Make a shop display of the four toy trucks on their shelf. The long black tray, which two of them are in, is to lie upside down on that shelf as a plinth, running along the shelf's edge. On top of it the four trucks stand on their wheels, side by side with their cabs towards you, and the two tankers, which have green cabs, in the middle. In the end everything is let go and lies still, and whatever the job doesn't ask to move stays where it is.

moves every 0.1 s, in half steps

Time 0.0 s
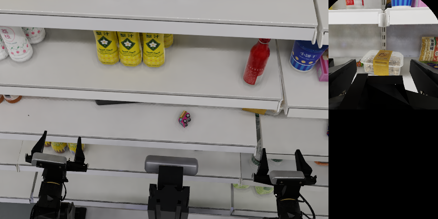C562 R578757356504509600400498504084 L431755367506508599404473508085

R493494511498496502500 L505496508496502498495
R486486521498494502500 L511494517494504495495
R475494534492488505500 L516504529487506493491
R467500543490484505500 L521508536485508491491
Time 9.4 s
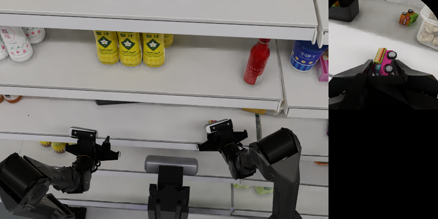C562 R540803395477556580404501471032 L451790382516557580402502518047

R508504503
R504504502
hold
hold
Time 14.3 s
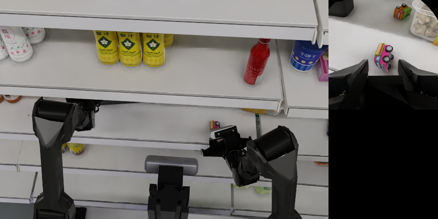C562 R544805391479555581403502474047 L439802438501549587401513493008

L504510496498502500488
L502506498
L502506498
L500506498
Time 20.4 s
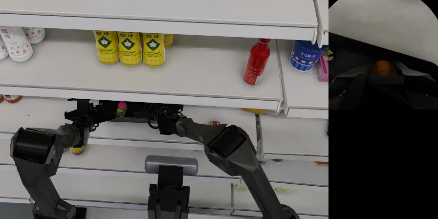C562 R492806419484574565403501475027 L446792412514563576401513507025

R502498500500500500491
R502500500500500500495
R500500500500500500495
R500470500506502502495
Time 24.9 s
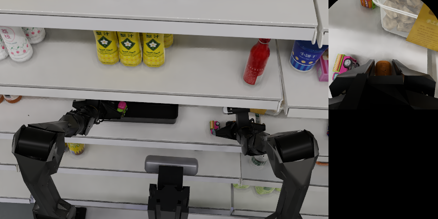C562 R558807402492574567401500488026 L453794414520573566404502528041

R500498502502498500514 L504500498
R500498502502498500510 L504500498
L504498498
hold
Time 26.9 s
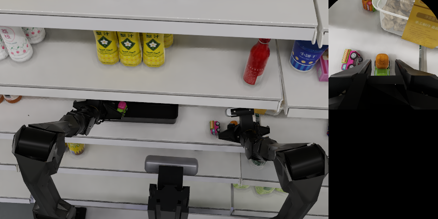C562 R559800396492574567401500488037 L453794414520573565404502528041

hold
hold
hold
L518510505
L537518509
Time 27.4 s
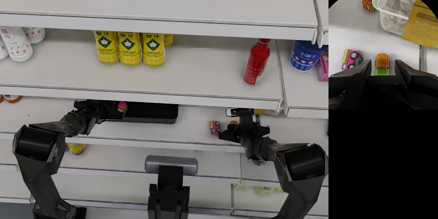C562 R559800396492574567401500488037 L454794414520573565404502528041

L554532518
L560542525
L545544534
L527544540
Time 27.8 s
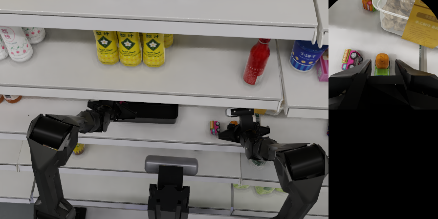C562 R559800396492574567401500488037 L464800418521574564404503528041

L511534533
L506526526
L503512514
L501504510
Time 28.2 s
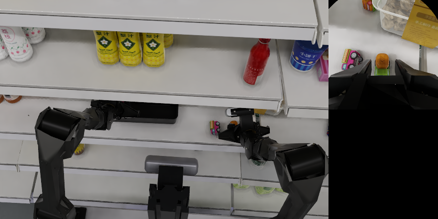C562 R559800396492574567401500488037 L465805421520574564404502527041

L500500506
L500498506
L500498504504500500495
L500498504504500500495
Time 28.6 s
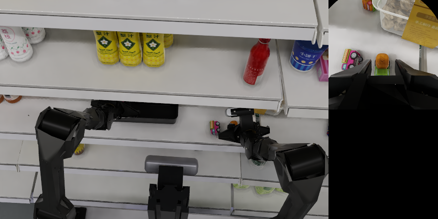C562 R559800396492574567401500488037 L465805421520574565404502527038

L500500504502500500491
L500502500500500500491
L500502500500500500491
L500500500500500500491
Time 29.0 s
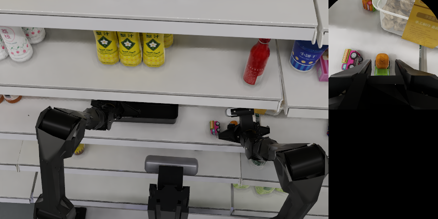C562 R559800396492574567401500488037 L465805422520573565404502527026

L500500500500500500491
L500500500500500500491
L500500500500500500495
L500500500500500500495
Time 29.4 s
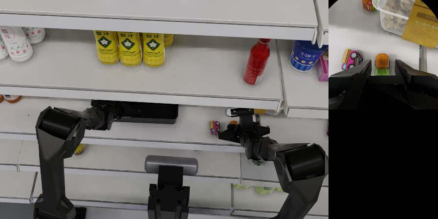C562 R559800396492574567401500488037 L465805422520573565404502527025

L500470498506500498495
L498438498510500497505
L497414490518500495500
L496406480522500494500
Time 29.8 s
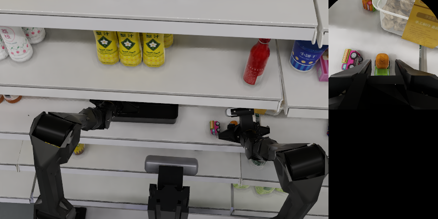C562 R559800396492574567401500488037 L465795422522568570404503528025

L463436483514492497500
L429462492508484501500
L384480501500472504500
L352488506494464504500
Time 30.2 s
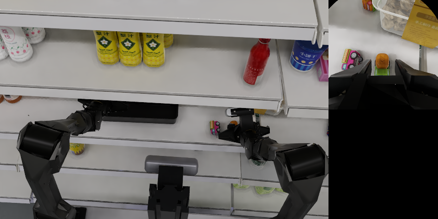C562 R559800396492574567401500488037 L457789420517565574402501522025

L360518509488462503500
L380548508482466501500
L420564508482474497500
L449570510482480497500
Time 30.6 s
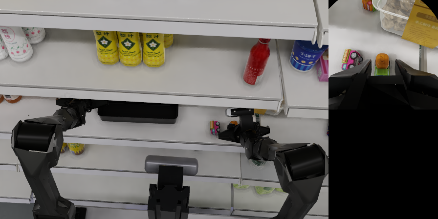C562 R559800396492574567401500488037 L436793422502570572400501502025

L473546508488488497500
L486524503494494498500
L492508501
L494504500
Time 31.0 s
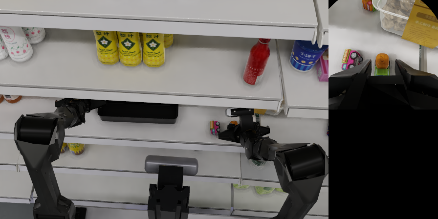C562 R559800396492574567401500488037 L434798423500573569400502498025

L496504500
L496504500
L496504498
L498502498
hold
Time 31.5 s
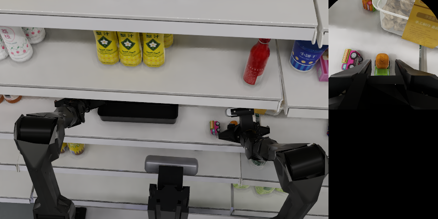C562 R559800396492574567401500488037 L433799423499573569400502497025

hold
hold
L500512504
L501522510
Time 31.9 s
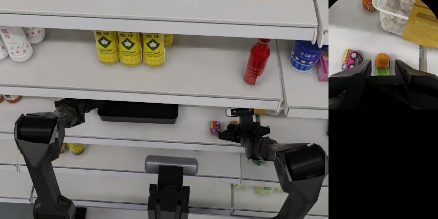C562 R559800396492574567401500488037 L433800423499574568400502497025

L501530516
L502528520
L502520520
L501514518
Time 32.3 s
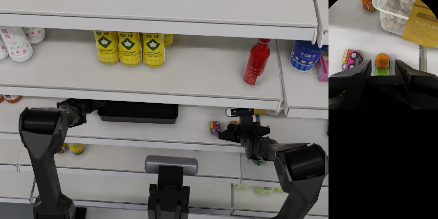C562 R559800396492574567401500488037 L433805425499574567400502496025

L501504514
L500504506
L502504500500500500514
L500504498500500500511
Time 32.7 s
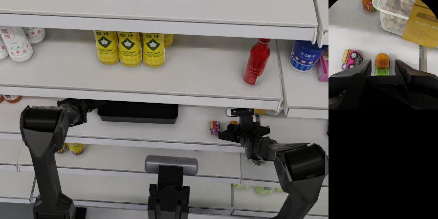C562 R559800396492574567401500488037 L433806427499573568400502496033

L500502498500500500506
hold
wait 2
L501484484
L501468468
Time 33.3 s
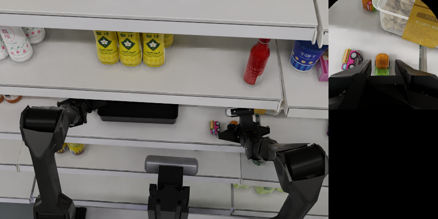C562 R559800396492574567401500488037 L433805425499574568400502496036

L501460464
L501462466
L520446478510506499500
L539428487522510500500
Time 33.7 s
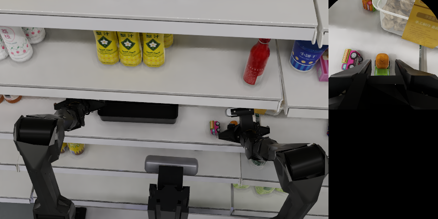C562 R559800396492574567401500488037 L433799421499572570400502496036

L594436496528522500509
L639450505532532497509
L667474507528536498509
L675490506524534496505
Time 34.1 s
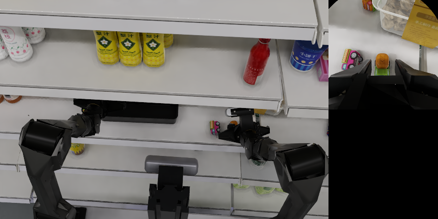C562 R559800396492574567401500488037 L456790421514559580401502515047

L675502506520532496507
L675500510520530496506
L676492512522530496508
L676488512524530498505
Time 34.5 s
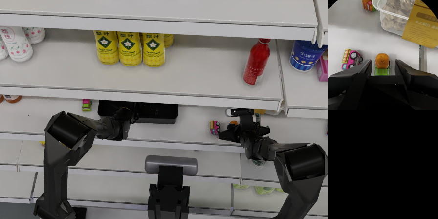C562 R559800396492574567401500488037 L484792422529552580406502533056

L676482516526528498500
L676480516526528498500
L662484517524526498500
L646490514522524500500
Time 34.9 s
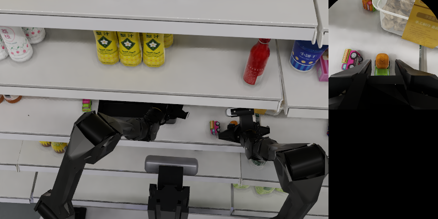C562 R559800396492574567401500488037 L512794424543544579413498548057

L615498511518520501500
L593500507516518501500
L557490505512512499500
L532478503510506499500
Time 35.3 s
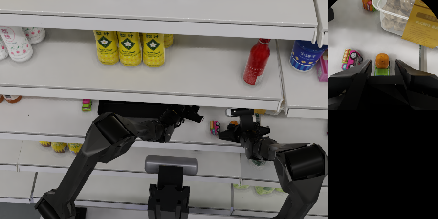C562 R559800396492574567401500488037 L524799425548543577416495555057

L518468503510504497500
L516464503510504497500
L514464503510502495500
L514464503510502495500
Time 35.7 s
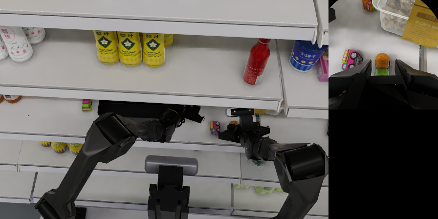C562 R559800396492574567401500488037 L525799425548542577417494555057

L512468503508502495500
L508472503506502498500
L504478504
L502484502
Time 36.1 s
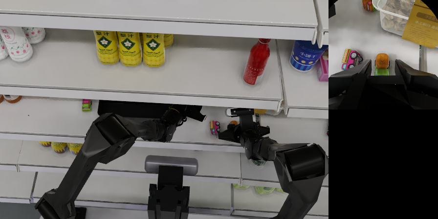C562 R559800396492574567401500488037 L526797425549540578417493556057

L500494500
L500498500
hold
hold
L521512514
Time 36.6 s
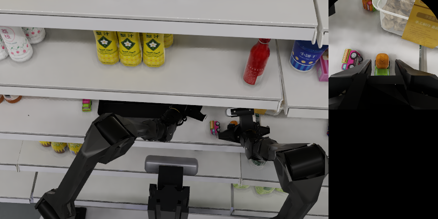C562 R559800396492574567401500488037 L527795426550538578418493556057

L542522529
L557534540
L559550539492500503500
L559556537490500505500
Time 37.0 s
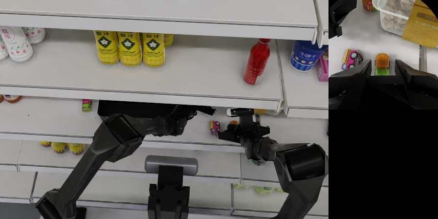C562 R559800396492574567401500488037 L536798433551536578418493557057

L559554537492500505500
L547544534494500502500
L535536531494500502500
L527528532494500502500
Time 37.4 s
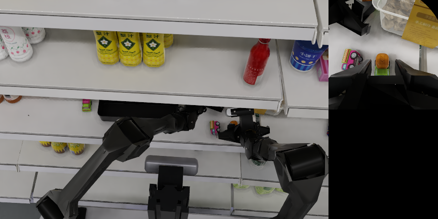C562 R559800396492574567401500488037 L544804439550538578418492556057

L523524534
L516520527
L510520521
L503514512
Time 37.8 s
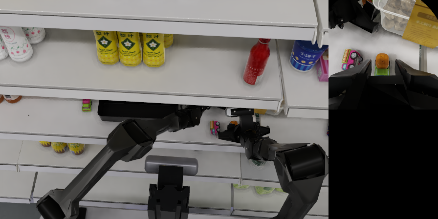C562 R559800396492574567401500488037 L547808443549538578418492556057

L502506506
hold
hold
hold
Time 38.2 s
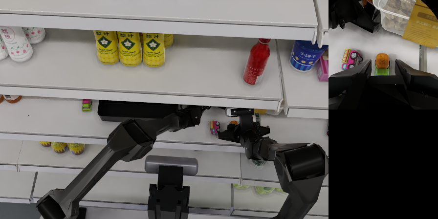C562 R559800396492574567401500488037 L547808443549539578418492556057

hold
L500500500496502498495
L500498500498500498495
L500496500498500498491
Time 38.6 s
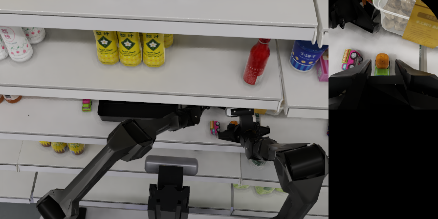C562 R559800396492574567401500488037 L547809443550540577418493557052

L500496500500500500491
L500496500500500500491
L500494502500500500491
L500496502500500498491
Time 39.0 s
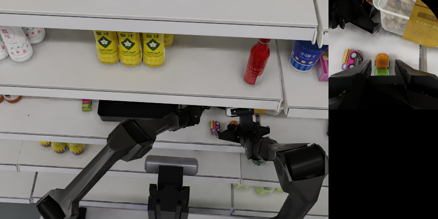C562 R559800396492574567401500488037 L547809443550540577418493557040

L500496502500500498491
L500494502502500500491
L502496500502500500491
L502496500502500500495
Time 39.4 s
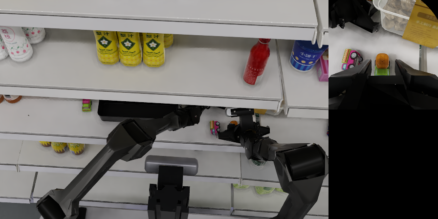C562 R559800396492574567401500488037 L547809443550541577418494557034

L502496500502500500495
L488488477500500502495
L474482456496500502505
L461480441494500502500
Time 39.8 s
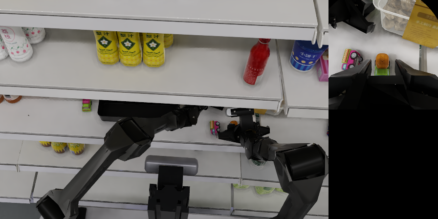C562 R559800396492574567401500488037 L544807440549542576418493557034

L462482431492500505500
L464488425490500505500
L462492425491500507500
L460496425491500507500
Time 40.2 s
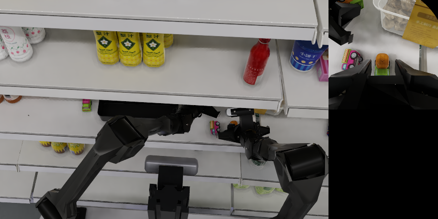C562 R559800396492574567401500488037 L537801429548547574418494557034

L458500425491500507500
L445484444494494504500
L433466463498488502500
L400456476500478498500
